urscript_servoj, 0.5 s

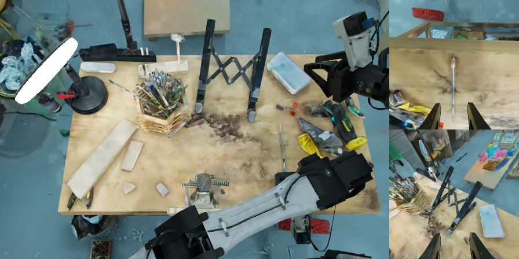R joints -14 85 74 -34 -44 -21, 404 -250 255, 67 55 -50, 53 -82 -19, 36. L joints -71 148 141 -76 -10 113, 200 -217 51, 21 -7 -98, 6 100 -6, 34. Camera 65 22 816, 37 -3 -93, -8 -100 0
servoj([-0.2459, 1.4829, 1.2941, -0.5875, -0.7707, -0.3712]) # right
rq_move(156) # right
servoj([-1.2367, 2.5747, 2.4587, -1.3221, -0.1744, 1.9732]) # left
rq_move(161) # left

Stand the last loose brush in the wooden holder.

rq_move(155) # right
servoj([-1.2422, 2.5680, 2.3903, -1.2620, -0.1708, 1.9741]) # left
rq_move(162) # left
